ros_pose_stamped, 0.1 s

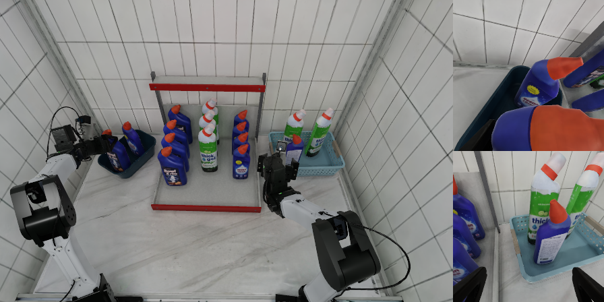R 456 -246 182, 92 -28 -29, -27 -96 5, 91. L 554 418 174, 83 -30 -46, -16 -93 33, 63. Camera -116 -57 900, 65 1 -76, 1 -100 0
right_pose: {position: {x: 0.4556, y: -0.2458, z: 0.1823}, orientation: {x: 0.797, y: -0.096, z: 0.587, w: 0.102}}
right_gripper: {position: 0.0909}
left_pose: {position: {x: 0.5541, y: 0.4184, z: 0.1741}, orientation: {x: 0.856, y: 0.012, z: 0.484, w: 0.184}}
left_gripper: {position: 0.0626}

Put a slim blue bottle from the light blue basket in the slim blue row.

right_pose: {position: {x: 0.4643, y: -0.2634, z: 0.1707}, orientation: {x: 0.809, y: -0.095, z: 0.573, w: 0.095}}
right_gripper: {position: 0.0921}
left_pose: {position: {x: 0.5543, y: 0.4178, z: 0.2135}, orientation: {x: 0.848, y: 0.003, z: 0.498, w: 0.182}}
left_gripper: {position: 0.0220}
